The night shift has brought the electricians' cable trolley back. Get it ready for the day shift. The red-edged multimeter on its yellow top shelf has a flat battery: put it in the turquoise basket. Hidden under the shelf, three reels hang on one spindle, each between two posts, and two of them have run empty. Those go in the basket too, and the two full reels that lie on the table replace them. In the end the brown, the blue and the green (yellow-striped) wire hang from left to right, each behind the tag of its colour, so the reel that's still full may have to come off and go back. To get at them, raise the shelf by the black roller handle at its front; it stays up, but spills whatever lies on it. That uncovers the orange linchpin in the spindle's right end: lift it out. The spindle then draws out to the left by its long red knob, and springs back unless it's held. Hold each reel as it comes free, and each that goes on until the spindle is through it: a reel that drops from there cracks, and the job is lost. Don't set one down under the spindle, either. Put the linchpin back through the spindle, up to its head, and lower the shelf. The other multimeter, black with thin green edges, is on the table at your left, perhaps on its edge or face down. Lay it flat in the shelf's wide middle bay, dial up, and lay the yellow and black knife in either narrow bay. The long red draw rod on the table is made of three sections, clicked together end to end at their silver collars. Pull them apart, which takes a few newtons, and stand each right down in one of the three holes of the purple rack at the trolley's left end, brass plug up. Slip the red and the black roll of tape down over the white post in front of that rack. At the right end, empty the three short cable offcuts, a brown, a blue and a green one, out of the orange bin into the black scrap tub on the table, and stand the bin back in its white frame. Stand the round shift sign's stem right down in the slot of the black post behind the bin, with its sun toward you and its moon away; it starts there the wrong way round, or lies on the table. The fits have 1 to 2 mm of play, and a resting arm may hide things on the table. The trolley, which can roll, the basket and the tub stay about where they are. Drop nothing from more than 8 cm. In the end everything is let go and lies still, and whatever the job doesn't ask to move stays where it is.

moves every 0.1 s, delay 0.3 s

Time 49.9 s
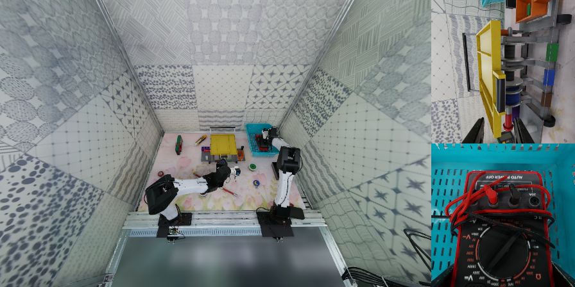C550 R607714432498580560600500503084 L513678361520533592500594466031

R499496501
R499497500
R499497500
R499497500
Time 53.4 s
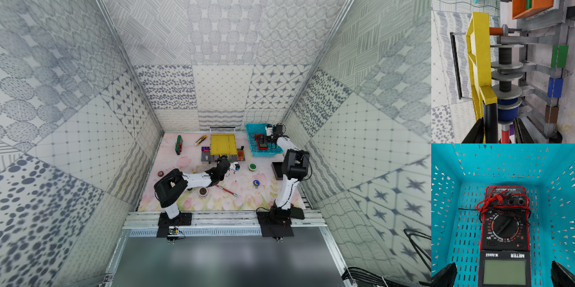C550 R606695425497575566600500505092 L514684372519536591499593464031

R501508497 L504493502
R501504499 L504493502502501499494
R501503500 L503493502502501499494
R501502500 L503494502502500499488
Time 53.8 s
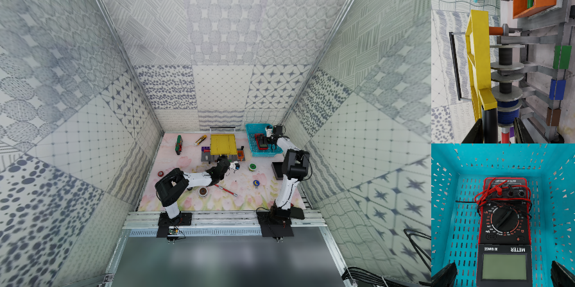C550 R606697423497577564600500505092 L514684373519535592500593464031

L502496501502500499488
L501497501501500500488
L501500500500500500491
L500500500500500500493
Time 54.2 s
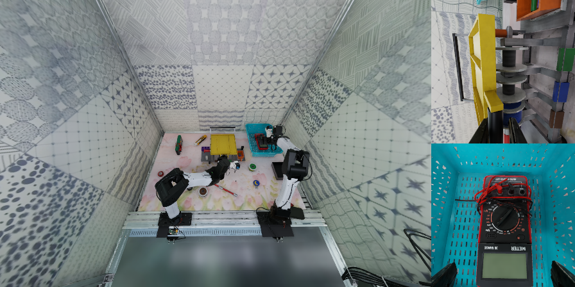C550 R606697423497577563600500505092 L515683373520534592500594465019

L500500500500500500495
L500500500500500500495
L500500500500500500504
hold
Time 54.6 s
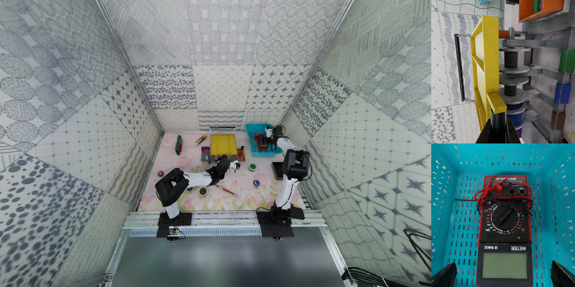C550 R606698423497577563600500505092 L515683374520533592501594466013

hold
hold
R486490502503494502494 L500492500
R472480502507487504494 L500485501
